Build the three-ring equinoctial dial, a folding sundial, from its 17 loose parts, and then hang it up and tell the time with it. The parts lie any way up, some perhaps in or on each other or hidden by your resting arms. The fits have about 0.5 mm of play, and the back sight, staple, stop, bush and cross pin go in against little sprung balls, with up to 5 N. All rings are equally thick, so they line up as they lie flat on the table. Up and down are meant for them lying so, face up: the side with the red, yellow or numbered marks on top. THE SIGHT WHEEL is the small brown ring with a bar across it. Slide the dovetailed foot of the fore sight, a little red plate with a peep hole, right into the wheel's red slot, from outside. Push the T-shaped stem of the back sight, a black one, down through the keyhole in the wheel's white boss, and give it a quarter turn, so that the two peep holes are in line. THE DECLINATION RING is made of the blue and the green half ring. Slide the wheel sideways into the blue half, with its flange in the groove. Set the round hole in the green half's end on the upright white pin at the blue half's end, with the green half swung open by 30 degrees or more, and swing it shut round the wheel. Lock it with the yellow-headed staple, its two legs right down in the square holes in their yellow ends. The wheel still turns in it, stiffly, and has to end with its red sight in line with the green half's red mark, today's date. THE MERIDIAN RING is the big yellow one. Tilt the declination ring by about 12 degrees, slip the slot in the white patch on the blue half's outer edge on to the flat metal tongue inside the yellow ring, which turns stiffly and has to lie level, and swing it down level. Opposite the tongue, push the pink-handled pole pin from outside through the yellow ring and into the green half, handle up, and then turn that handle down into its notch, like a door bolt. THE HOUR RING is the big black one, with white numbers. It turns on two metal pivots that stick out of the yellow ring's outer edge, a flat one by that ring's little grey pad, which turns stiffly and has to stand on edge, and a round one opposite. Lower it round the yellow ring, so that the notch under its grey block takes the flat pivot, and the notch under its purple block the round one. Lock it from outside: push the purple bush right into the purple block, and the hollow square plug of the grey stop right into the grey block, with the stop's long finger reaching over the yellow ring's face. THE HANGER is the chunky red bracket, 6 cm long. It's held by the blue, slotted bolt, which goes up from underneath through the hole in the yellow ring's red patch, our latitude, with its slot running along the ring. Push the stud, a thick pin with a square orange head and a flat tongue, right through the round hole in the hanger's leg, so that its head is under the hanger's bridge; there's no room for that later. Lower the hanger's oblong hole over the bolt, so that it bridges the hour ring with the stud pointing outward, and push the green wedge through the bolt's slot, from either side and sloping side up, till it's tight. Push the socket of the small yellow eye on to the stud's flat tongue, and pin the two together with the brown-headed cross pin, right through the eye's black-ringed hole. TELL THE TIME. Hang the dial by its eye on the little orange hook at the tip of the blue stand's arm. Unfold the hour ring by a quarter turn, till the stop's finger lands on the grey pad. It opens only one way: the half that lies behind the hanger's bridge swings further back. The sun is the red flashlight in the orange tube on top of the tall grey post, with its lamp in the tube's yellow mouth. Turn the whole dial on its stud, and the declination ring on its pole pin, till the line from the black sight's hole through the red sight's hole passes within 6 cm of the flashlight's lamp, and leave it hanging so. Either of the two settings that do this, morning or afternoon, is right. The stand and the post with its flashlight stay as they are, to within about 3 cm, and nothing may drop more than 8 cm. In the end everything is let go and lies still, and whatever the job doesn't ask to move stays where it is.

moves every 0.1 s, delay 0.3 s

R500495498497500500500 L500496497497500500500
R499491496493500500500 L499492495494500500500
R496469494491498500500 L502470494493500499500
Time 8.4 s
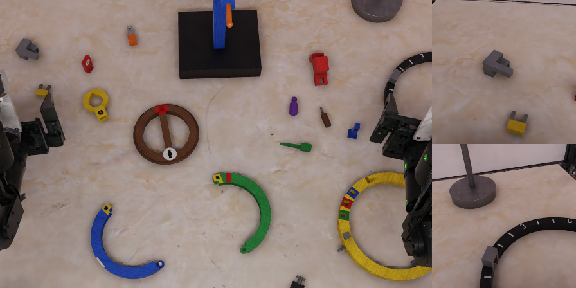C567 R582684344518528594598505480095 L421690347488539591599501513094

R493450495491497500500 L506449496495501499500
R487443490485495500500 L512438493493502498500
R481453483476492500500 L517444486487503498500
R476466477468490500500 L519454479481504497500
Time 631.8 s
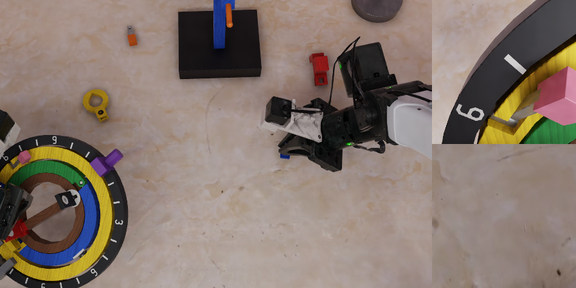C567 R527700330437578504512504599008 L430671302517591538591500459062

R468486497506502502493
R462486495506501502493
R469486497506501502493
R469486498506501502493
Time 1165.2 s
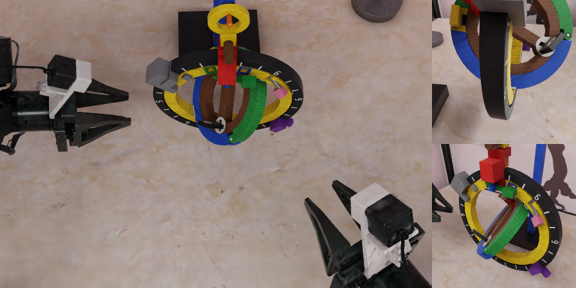C567 R530638291449517584585499552036 L469667332597521512513499401036

L509505493496509497500
L508504494496508497500
L508503495496507497500
L509502495496506497500
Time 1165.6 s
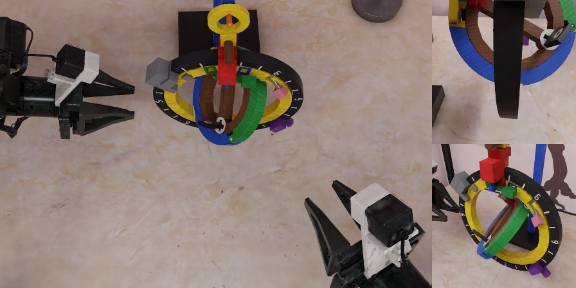C567 R530638291449517584585499552036 L471669335597523505505500400036

L509503495495506496500
L508502493495505496500
L507502492495504496500
L506501490495503496500
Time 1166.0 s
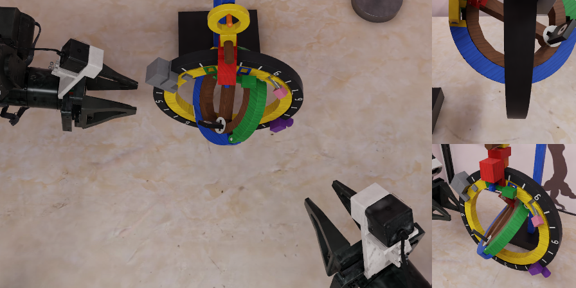C567 R530638291449517584585499552036 L471670337597523501500501400036

L506501491495503496500
L506500491495502496500
L506500492495502496500
L505501493495502497500
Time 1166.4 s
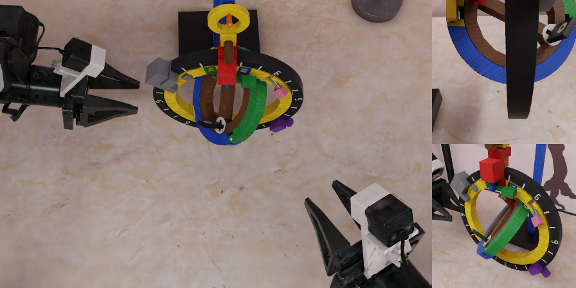C567 R530638291449517584585499552036 L472670338597523499498501400036

L503503494495501498500
L501503496496500499500
L500501498
L500501498
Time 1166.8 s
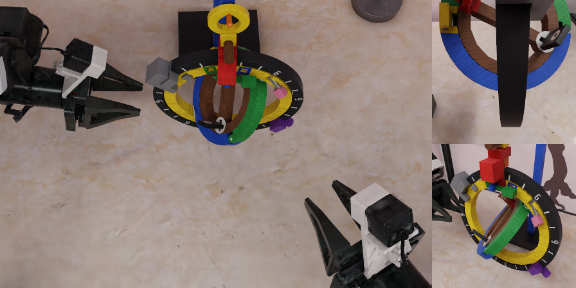C567 R530638291449517584585499552036 L473670336598521496497499400036

hold
hold
hold
hold
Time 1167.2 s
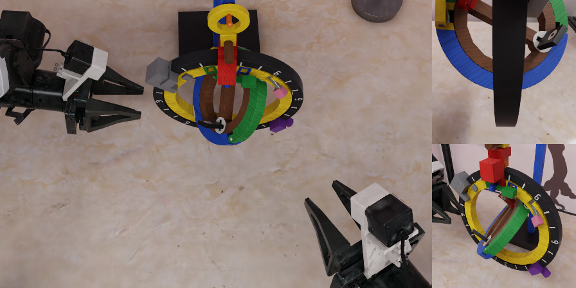C567 R530638291449517584585499552036 L473670336598520496496497400036

hold
L506499502
L513500503503500501500
L516500502503500501500
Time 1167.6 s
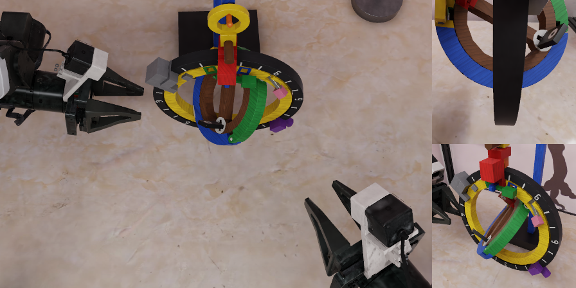C567 R530638291449517584585499552036 L473671336598520496497496400036

L515496503504500501500
L509494507505499501500
L506496507504498501500
L506498506504498501500
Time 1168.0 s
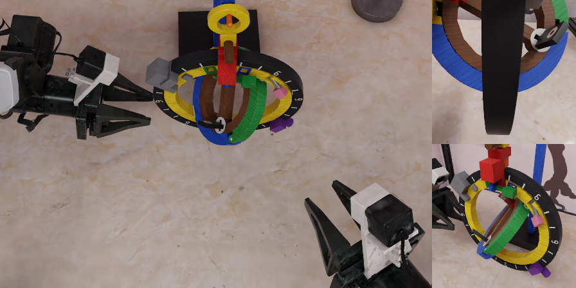C567 R530638291449517584585499552036 L477672334598520494495494400036

L505497505504498502500
L506496506504499502500
L505496506505498502500
L506498504504498502500
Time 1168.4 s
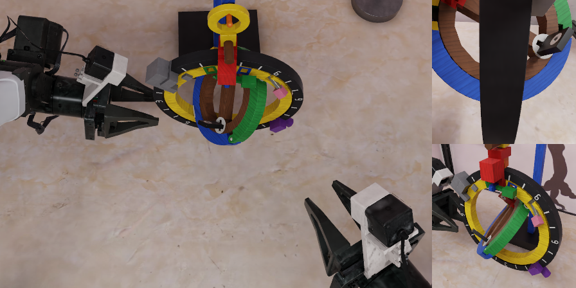C567 R530638291449517584585499552036 L479673334598519494495494400036

L506499503504498502500
L504497506505498503500
L502497507505498503500
L500496507505498503500
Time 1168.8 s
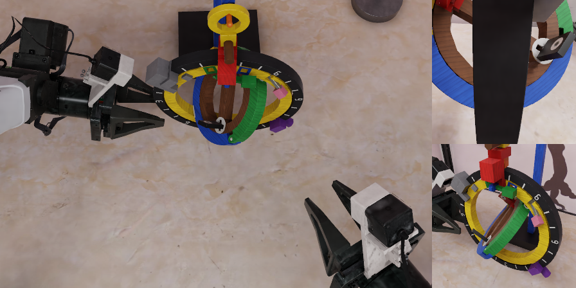C567 R530638291449517584585499552036 L482673334598518493495493400036

L499496507505498503500
L499496506505498503500
L499496506505498503500
L499496506505498502500
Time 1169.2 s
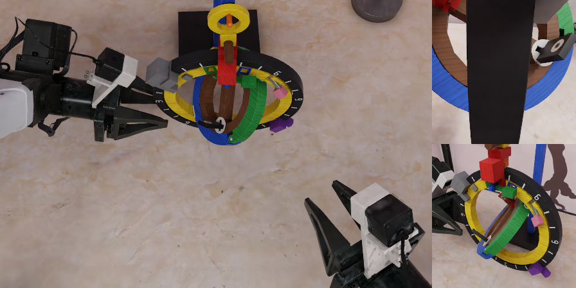C567 R530638291449517584585499552036 L483673334598518493494493400036

L500496505504499501500
L500497504503499501500
L500498503
L500498502
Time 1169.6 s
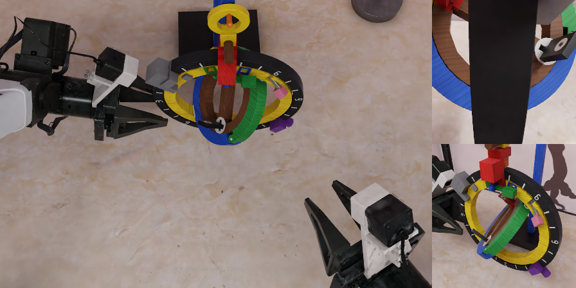C567 R530638291449517584585499552036 L483673334598520495496495400036

L500498501
hold
hold
hold
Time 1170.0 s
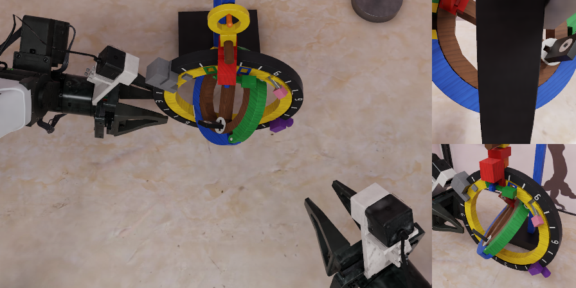C567 R530638291449517584585499552036 L483672335598521496497497400036

L501499500
L502499500
L502499500500500499494
L502500499500501499494
L501501498
L501502498
L501502498
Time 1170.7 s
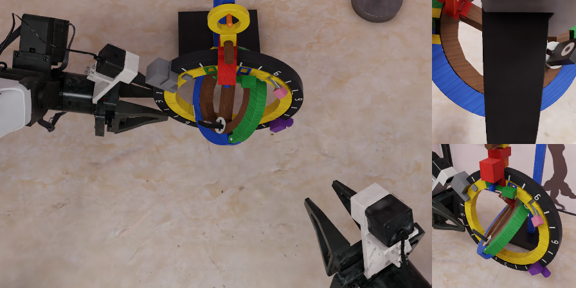C567 R530638291449517584585499552036 L483672336598521496497498400032

L501502498
L500502498498501500477
L500502498498500500477
L500502499499500500489
L500501499499500500492
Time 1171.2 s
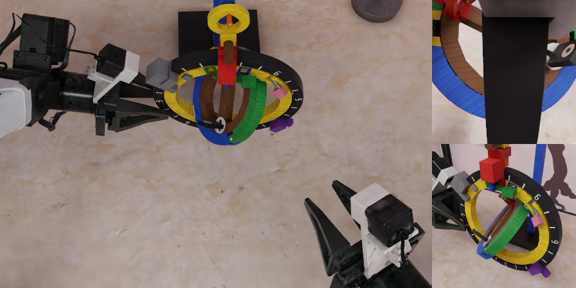C567 R530638291449517584585499552036 L483672336598521496497498400024

L500501499500500500492
L500502499499500500492
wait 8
L498502498496499500490
L496503497492498500490
L496503496489497501490
L496503496488496501490
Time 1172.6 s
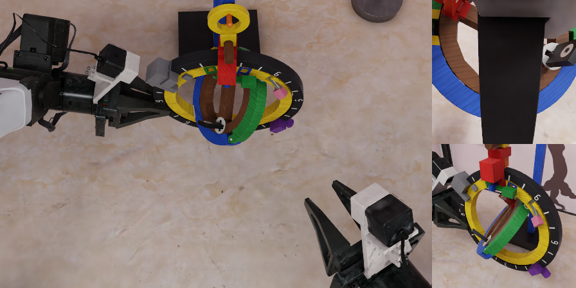C567 R530638291449517584585499552036 L483672335598521496496497400016

L498502494487496502490
L499501494487496503490
L498500495486495504490
L498500496486495505490
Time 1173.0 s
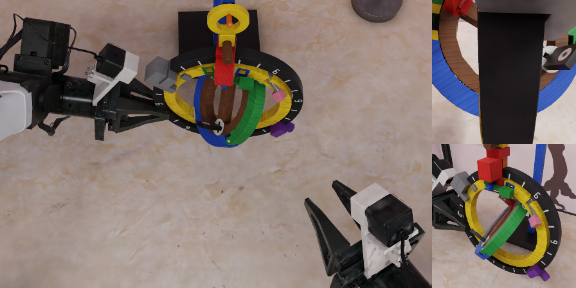C567 R530638291449517584585499552036 L483672333598519495497489401016

L497499495486495505490
L497499495486494505490
L497499495485494506490
L497498495485494506490
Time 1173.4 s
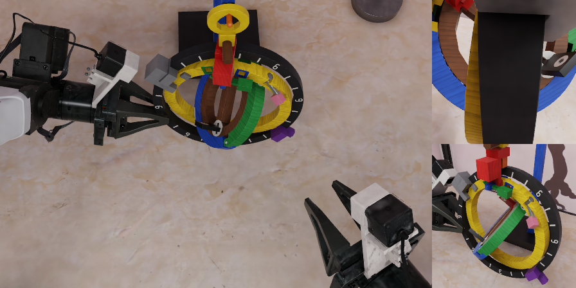C567 R530638291449517584585499552036 L483672331598519494499478403016

L497498497486495506490
L497498496486495506490
L497497497486495507490
L497497498486494507490
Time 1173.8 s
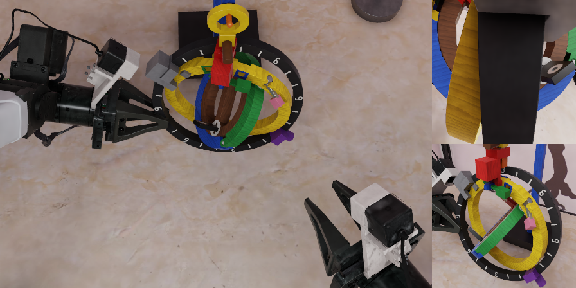C567 R530638291449517584585499552036 L483671330598521494502467406016

L497496499486494508490
L497496499487494508490
L497496499487494509490
L497496499487494509490
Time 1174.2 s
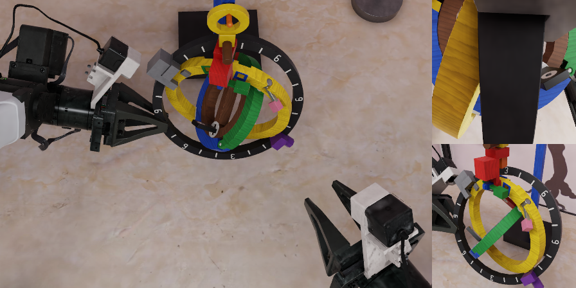C567 R530638291449517584585499552036 L483670327597523493504455411016

L497495499486494509490
L497495499486494509490
L497494499487494510490
L496494499487494510490
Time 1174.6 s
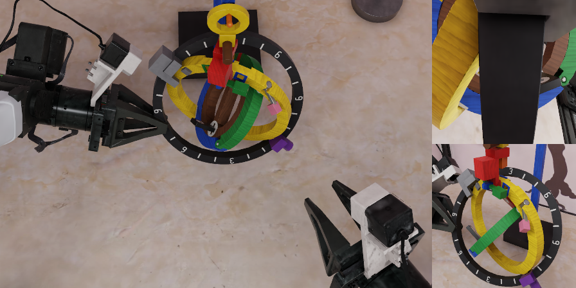C567 R530638291449517584585499552036 L483668326596526493509445417016

L496494499487494510490
L497494499487495510490
L497494498487495510490
L496494498488495511490
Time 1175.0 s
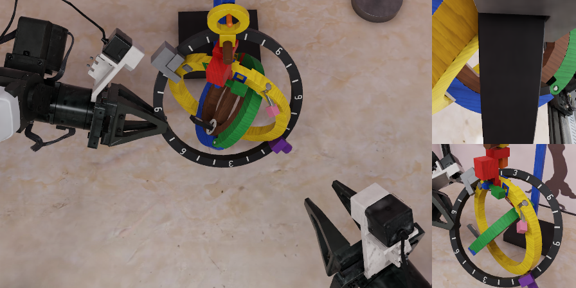C567 R530638291449517584585499552036 L483666325595530493514437424016

L496494498488495511490
L496493498488495511490
L497493498488495511490
L497493497488495511490
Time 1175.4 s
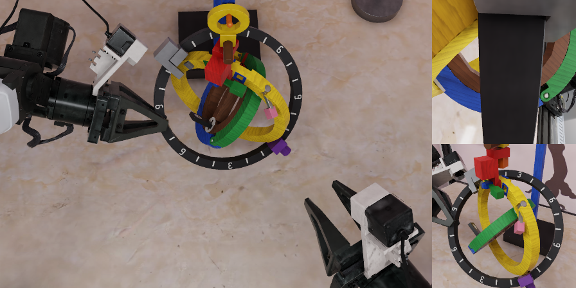C567 R530638291449517584585499552036 L483664325593534492520430431016

L497492497488495511490
L497492498488495512490
L497492498488495512490
L497493498489495511490
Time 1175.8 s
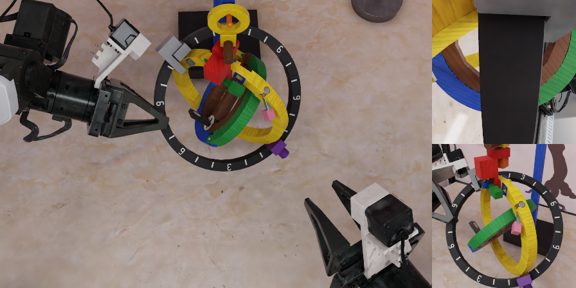C567 R530638291449517584585499552036 L483662324591540490526425439016

L497494498489495511490
L498494499489496511490
L498493500489496511490
L499494501489496510490
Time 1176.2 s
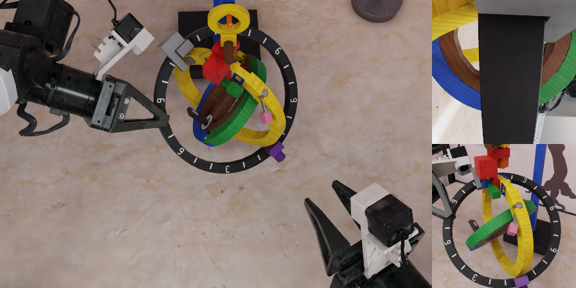C567 R530638291449517584585499552036 L483659323588545489534422448016

L500494501490496509490
L500494501492497509490
L499496502494498507490
L498498502496498505490
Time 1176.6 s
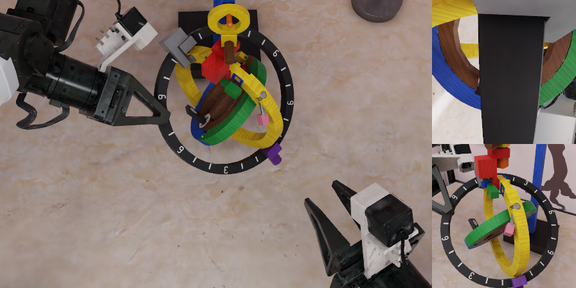C567 R530638291449517584585499552036 L484656323584552487542420457016

L498500501498499503490
L498500501499499503490
L498500502499499503490
L498500502499499503490
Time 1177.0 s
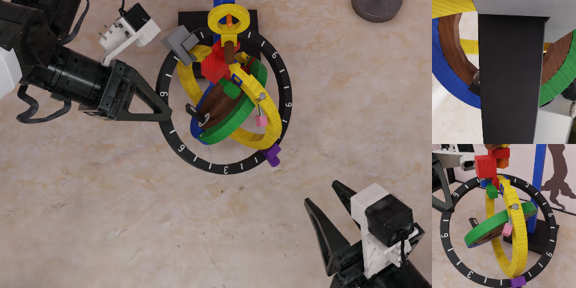C567 R530638291449517584585499552036 L484655323582555485546420461016

L498500502
L498501502
L499501501
hold
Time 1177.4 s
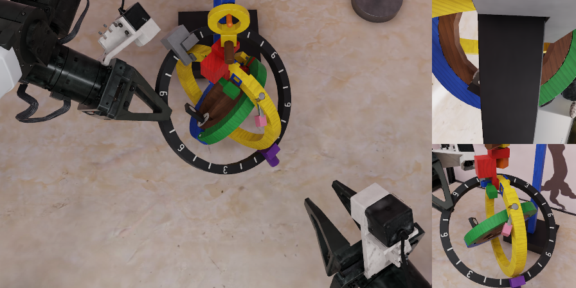C567 R530638291449517584585499552036 L484654323582556485547421462016

hold
hold
hold
L499502501
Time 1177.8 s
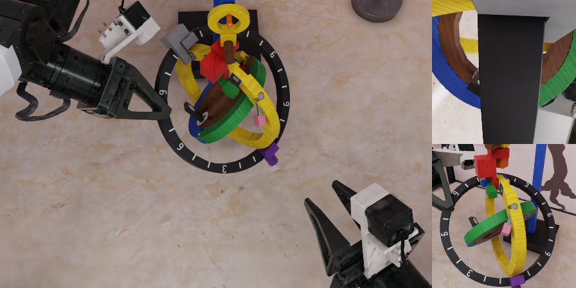C567 R530638291449517584585499552036 L484654323581557486548421462016

L499501502499501501490
L499501502
L499501502
L499501501499501501490
L499501502
L499501502
hold
